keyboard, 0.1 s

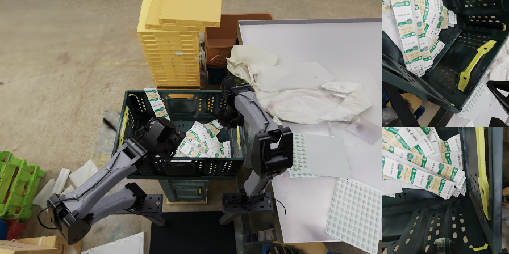R 158 833 456, 0 100 2, 98 0 -20, 13. L -54 769 354, 42 78 46, 50 -63 59, 80. Camera 1008, -1 88 48, 100 1 0

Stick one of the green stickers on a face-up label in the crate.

R> a8 f4 w1 x3 L> a3 f1 x1
